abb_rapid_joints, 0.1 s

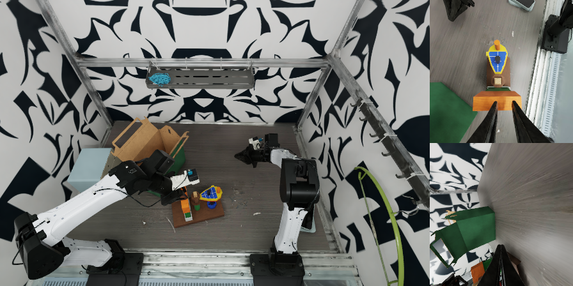R joints -1 116 73 -16 -56 36, 446 -174 103, 30 82 -49, -18 -45 -87, 0. L joints -45 77 71 -56 18 26, 196 46 217, 10 -53 -84, -96 -26 5, 26. Camera -114 -63 914, 62 0 -78, 1 -100 1
T_ROB_R: MoveAbsJ [-1.4,115.9,73.1,-16.1,-55.6,36.4], vmax, fine, tool0;
T_ROB_R: g_MoveTo 0.0;
T_ROB_L: MoveAbsJ [-44.8,77.0,71.2,-56.5,17.7,26.2], vmax, fine, tool0;
T_ROB_L: g_MoveTo 26.4;

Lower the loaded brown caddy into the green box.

T_ROB_L: MoveAbsJ [-45.6,79.0,73.2,-54.8,15.9,27.5], vmax, fine, tool0;
T_ROB_L: g_MoveTo 27.9;
